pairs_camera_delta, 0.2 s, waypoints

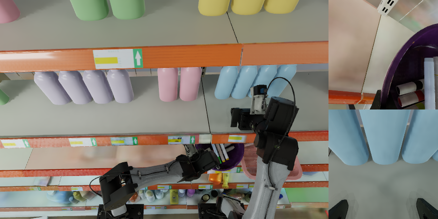R 292 5 689, 0 -36 93, 100 -1 -1, 92. L 157 201 893, 26 -17 95, 83 -46 -31, 7. Camera 984, -3 -57 -82

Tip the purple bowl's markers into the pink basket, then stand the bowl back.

R: position x=+0 y=+0 z=+0 | L: position x=+79 y=-22 z=-24 rotation rx=+9.0 ry=+2.6 rz=-2.1 grip=-7
